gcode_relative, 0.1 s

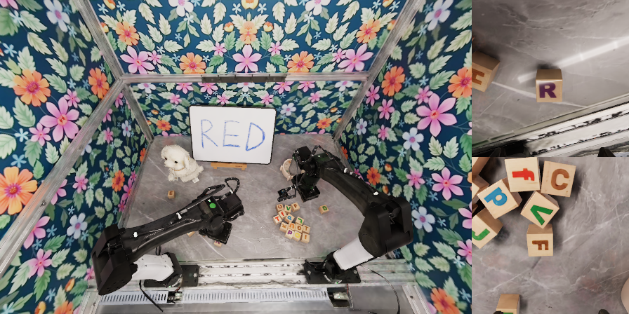R 276 -219 132, 4 -1 -100, 95 31 4, 57. L 117 132 122, -1 1 -100, -37 -93 0, 59. Camera -100 61 875, 62 -1 -79, -2 -100 0

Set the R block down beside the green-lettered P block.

T1 G91 G1 X-0.5 Y-0.3 Z-1.1 A0.0 B0.0 C0.0 S55.7
T2 G91 G1 X0.3 Y-0.1 Z-0.1 A0.0 B0.0 C0.0 S58.6
